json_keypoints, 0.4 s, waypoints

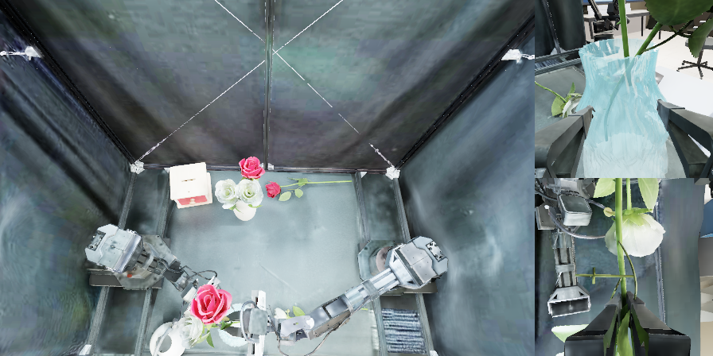R -197 102 369, 2 96 -29, -100 4 8, 2. L -183 124 145, -59 -81 -2, -81 59 -1, 61. Camera -175 4 1149, 44 -1 -90, 2 -100 2
{"right": {"points": [-198.9, -12.7, 403.1, -185.8, 101.8, 367.9, -207.5, 102.7, 369.8]}, "left": {"points": [-112.4, 220.3, 147.2, -216.0, 147.5, 144.8, -150.7, 99.6, 145.5]}}

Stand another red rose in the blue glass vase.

{"right": {"points": [-182.3, -4.4, 321.0, -173.2, 106.9, 276.0, -192.8, 108.1, 279.4]}, "left": {"points": [-112.4, 220.3, 147.1, -216.0, 147.5, 144.9, -150.7, 99.6, 145.5]}}
